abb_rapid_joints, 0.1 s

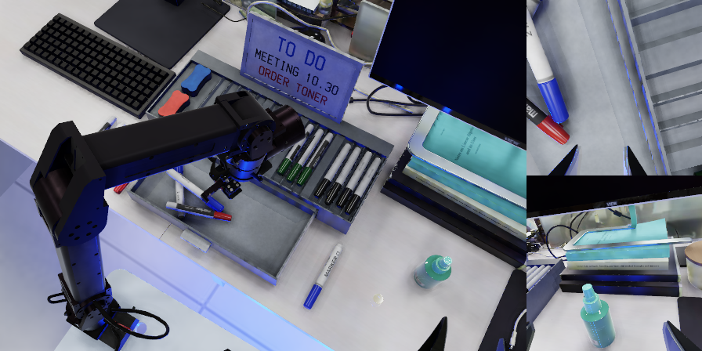R joints 12 1 1 -2 1 10, 241 -256 164, 98 19 -8, 18 -97 -17, 88. L joints -26 103 83 -68 -15 -97, 325 192 90, 7 21 -98, 94 -33 0, 28. Camera 25 -26 867, 38 21 -90, 48 -88 0
T_ROB_R: MoveAbsJ [11.8,0.6,1.1,-1.9,1.5,9.8], vmax, fine, tool0;
T_ROB_R: g_MoveTo 87.6;
T_ROB_L: MoveAbsJ [-26.4,103.2,83.1,-67.8,-14.9,-97.0], vmax, fine, tool0;
T_ROB_L: g_MoveTo 28.3;

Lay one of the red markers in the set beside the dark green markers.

T_ROB_L: MoveAbsJ [-26.0,100.6,79.5,-69.5,-14.8,-108.3], vmax, fine, tool0;
T_ROB_L: g_MoveTo 28.8;
